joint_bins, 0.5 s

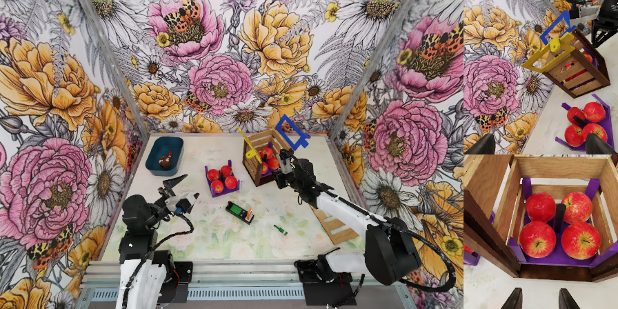R joints 21 77 44 -1 -5 0, 366 -148 154, 74 37 -56, 43 -90 -4, 32. L joints 4 24 30 -11 47 51, 209 198 295, 73 -69 -4, -48 -46 -75, 77. Camera -138 63 879, 64 -1 -77, 0 -100 1

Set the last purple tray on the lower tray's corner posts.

170 133 74 223 158 150 89 128 128 128 128 128 128 213
